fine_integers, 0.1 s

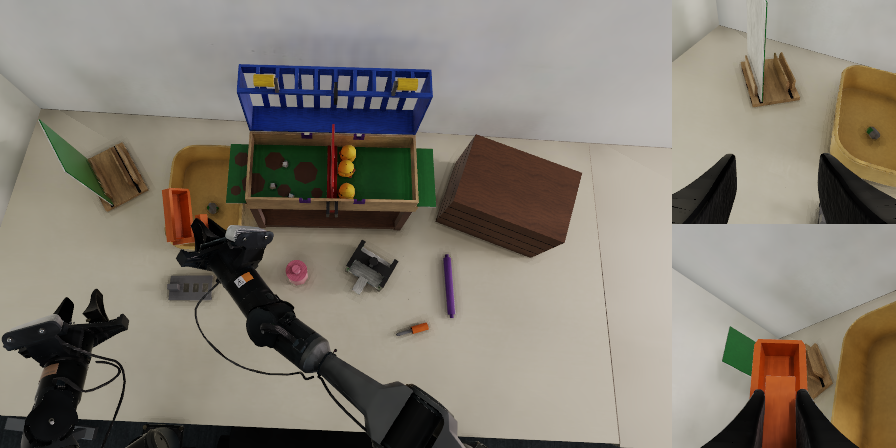R 397 218 242, 73 65 -21, 28 -56 -78, 16. L 256 399 233, 82 23 -52, 31 -95 9, 43. Camera 195 -3 1002, 28 -2 -96, 5 -100 3
39682,21845,24176,-18985,1821,-10478,1578,25642,39899,23305,-26233,-4902,-14964,4313

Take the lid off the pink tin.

38589,20076,27101,-18914,1395,-10549,0,26020,37512,21580,-26151,-4684,-15532,4440
